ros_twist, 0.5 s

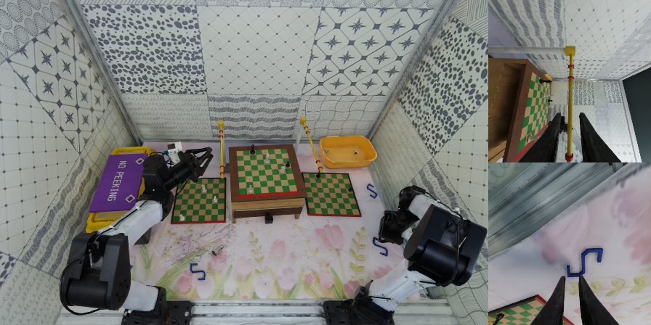R 237 -460 35, -1 0 -100, -88 47 1, 17. L 416 161 288, 70 -72 0, 0 0 100, 25. Camera -99 49 879, 63 -1 -78, 0 -100 1

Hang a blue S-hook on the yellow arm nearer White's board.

right_twist: {linear: {x: -0.013, y: 0.009, z: -0.031}, angular: {x: 0.02, y: 0.05, z: 0.01}}
right_gripper: {position: 0.017}
left_twist: {linear: {x: 0.000, y: 0.000, z: 0.000}, angular: {x: 0.00, y: 0.00, z: 0.00}}
left_gripper: {position: 0.026}
